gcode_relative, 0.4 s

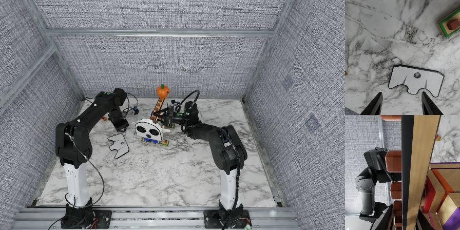R 419 18 206, 15 99 -1, -2 -1 -100, 27. L 421 214 106, 11 3 -99, -80 -59 -11, 54. Camera -128 -60 869, 64 -1 -77, 0 -100 1

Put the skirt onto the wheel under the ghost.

T1 G91 G1 X0.0 Y0.0 Z0.0 A0.0 B0.0 C0.0 S0.0
T2 G91 G1 X-16.5 Y12.0 Z-17.4 A4.6 B5.1 C-2.5 S54.2
